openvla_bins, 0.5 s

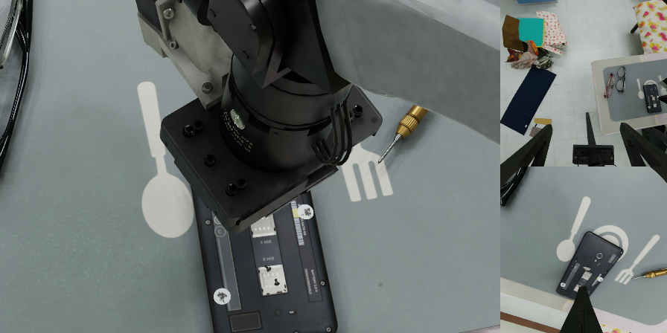R 1 10 686, -13 37 92, 81 -50 32, 2. L -345 -82 429, -9 -4 100, 100 -4 9, 92. Camera 682, 7 -43 -90

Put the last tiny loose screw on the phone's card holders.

128 136 140 119 133 124 0 128 128 128 128 128 128 255
